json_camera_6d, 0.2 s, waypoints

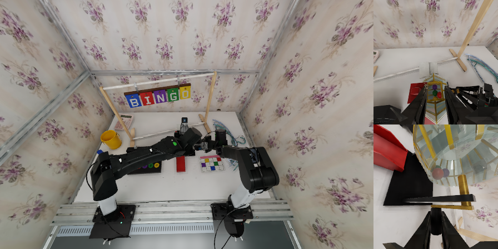R 76 121 827, -73 -5 68, -5 -99 -13, 18. L -14 43 707, -1 -36 93, 100 2 1, 32. Camera 791, 1 -64 -77
{"right": {"position": [0.076, 0.121, 0.827], "rotation": [-0.682, 0.129, -0.720, -0.052, -0.990, -0.128], "gripper": 0.018}, "left": {"position": [-0.014, 0.043, 0.707], "rotation": [0.021, -0.932, -0.362, 1.000, 0.018, 0.013], "gripper": 0.032}}

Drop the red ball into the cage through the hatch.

{"right": {"position": [0.076, 0.123, 0.827], "rotation": [-0.686, 0.121, -0.718, -0.053, -0.992, -0.117], "gripper": 0.013}, "left": {"position": [-0.018, 0.046, 0.678], "rotation": [0.022, -0.933, -0.359, 1.000, 0.017, 0.016], "gripper": 0.031}}
